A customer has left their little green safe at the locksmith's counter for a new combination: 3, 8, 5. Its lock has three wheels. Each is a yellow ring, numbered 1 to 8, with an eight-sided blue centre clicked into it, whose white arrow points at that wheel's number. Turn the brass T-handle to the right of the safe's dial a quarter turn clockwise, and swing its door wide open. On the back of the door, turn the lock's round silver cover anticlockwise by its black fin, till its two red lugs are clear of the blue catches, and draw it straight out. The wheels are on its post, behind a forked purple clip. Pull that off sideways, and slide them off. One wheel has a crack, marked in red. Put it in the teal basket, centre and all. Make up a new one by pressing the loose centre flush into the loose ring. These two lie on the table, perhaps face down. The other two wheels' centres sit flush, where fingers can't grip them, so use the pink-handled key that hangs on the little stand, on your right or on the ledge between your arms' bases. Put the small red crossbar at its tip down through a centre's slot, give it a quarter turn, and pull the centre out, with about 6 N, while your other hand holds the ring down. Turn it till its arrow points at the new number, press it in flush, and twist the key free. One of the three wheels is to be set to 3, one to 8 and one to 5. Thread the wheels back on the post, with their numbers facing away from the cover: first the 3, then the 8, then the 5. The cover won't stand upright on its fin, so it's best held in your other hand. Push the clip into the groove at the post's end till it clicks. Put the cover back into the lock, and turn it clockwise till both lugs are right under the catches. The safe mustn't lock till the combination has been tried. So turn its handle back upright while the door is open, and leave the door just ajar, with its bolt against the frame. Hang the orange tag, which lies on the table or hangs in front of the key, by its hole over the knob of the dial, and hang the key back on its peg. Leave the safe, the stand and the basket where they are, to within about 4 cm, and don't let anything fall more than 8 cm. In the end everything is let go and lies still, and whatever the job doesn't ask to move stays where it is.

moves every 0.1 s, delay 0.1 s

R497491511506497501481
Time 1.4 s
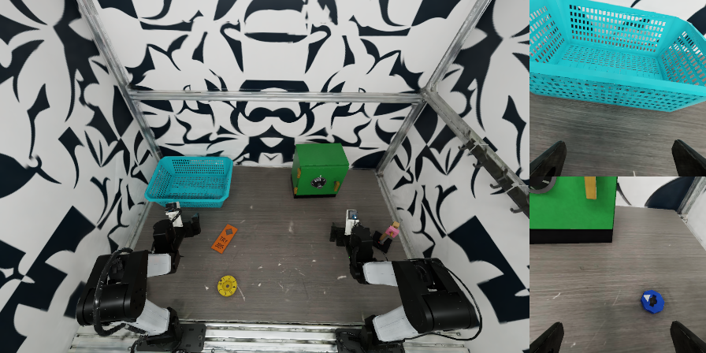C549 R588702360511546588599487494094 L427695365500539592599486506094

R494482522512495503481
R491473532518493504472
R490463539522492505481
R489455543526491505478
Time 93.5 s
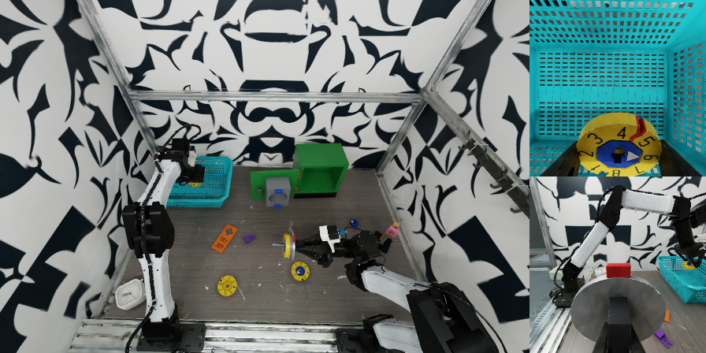C549 R526658319400494500500497600014 L431686403501590544600499501067

L496555509497497501500
L496557512498497501500
L497550509
L497541505
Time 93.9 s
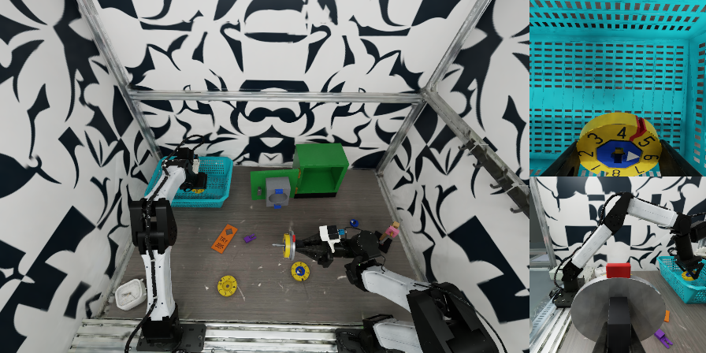C549 R526658319400494500500497600014 L430701406500591542600499502067

L498532503
L497528502
L497523500
L498519497497498501500
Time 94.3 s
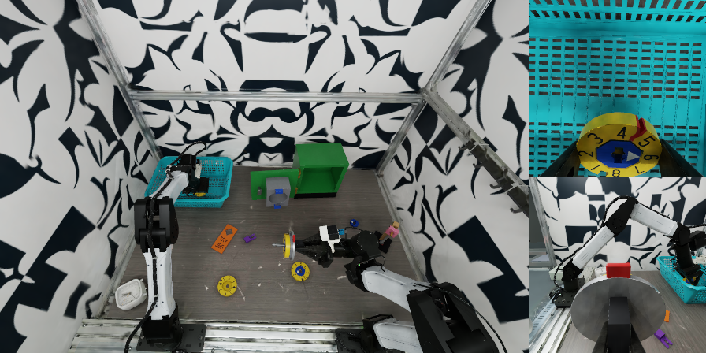C549 R526658319400494500500497600014 L430707407500590544600499502067

L498515496497498501500
L498512496497498501500
L498512495497499500500
L498513494496499500500
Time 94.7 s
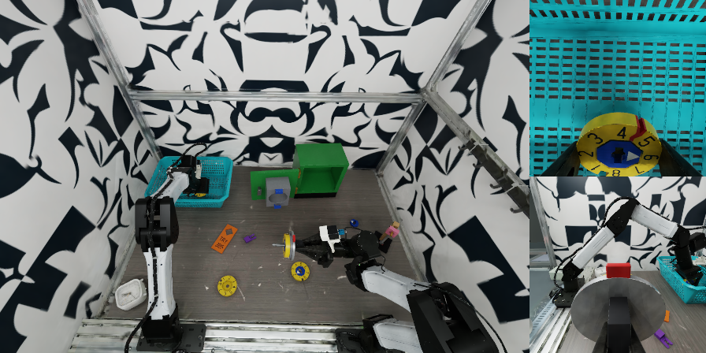C549 R526658319400494500500497600014 L430708408500589545600499502067

L498513494496499500500
L499513494496499500500
L498513494496499500500
L498513494496499500500
L498513494496499500500
L498513494496499500500
L499513494496499500500
L499512494496499500500
L498509494497499500500
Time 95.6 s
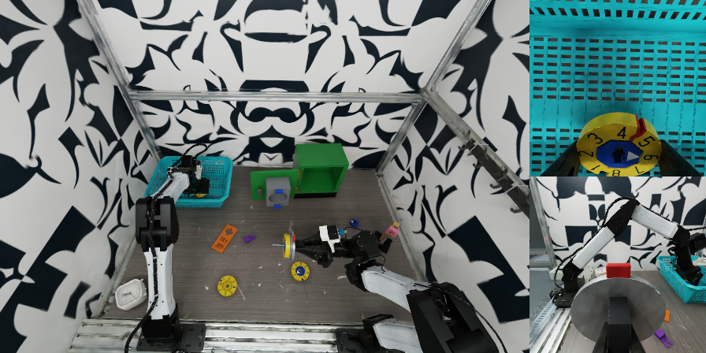C549 R526659319400494500500498600014 L430709408500590544600499502067

L498506495497499500500
L499505495
L499504496
L499504496
L498504496
L498504496
L498504496
L499504496
L499504496
L499504496
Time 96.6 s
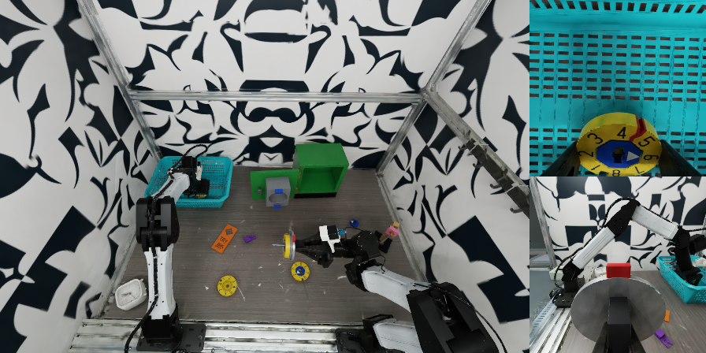C549 R526659319400494500500498600014 L430710407500590543600499502067

L499503497
L499502498
hold
hold
